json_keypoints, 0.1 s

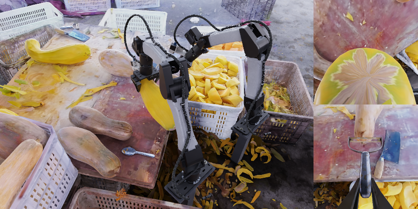R 451 -169 434, 52 38 -77, 53 -84 -6, 24. L 410 89 470, 6 0 -100, -15 -99 0, 83. Camera -281 673 1210, 53 -50 -69, -68 -73 1
{"right": {"points": [389.4, -213.9, 526.7, 439.5, -149.8, 435.7, 463.3, -187.2, 433.2]}, "left": {"points": [403.2, 89.6, 589.7, 402.4, 38.3, 469.7, 418.1, 139.9, 470.2]}}

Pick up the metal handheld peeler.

{"right": {"points": [415.9, -228.7, 553.4, 466.5, -156.5, 470.2, 489.8, -180.8, 470.2]}, "left": {"points": [402.3, 55.3, 583.9, 402.0, 24.7, 463.8, 418.4, 84.1, 464.5]}}
